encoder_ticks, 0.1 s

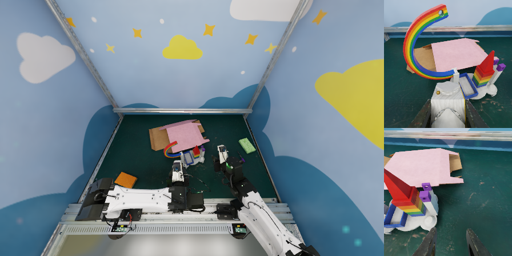R joints 19 41 18 -4 0 4, 269 -215 135, 84 28 -46, 29 -96 -5, 34. L joints -87 102 76 -68 -72 -93, 178 5 193, 95 8 -31, 8 -100 -2, 38. Camera -52 -56 800, 63 -2 -78, -1 -100 2
2270,2514,2250,1998,2046,2090,34,1056,3208,2910,1271,1229,986,38

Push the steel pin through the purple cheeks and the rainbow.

2118,2466,2230,1926,1879,1981,34,1089,3316,3005,1284,1227,970,0
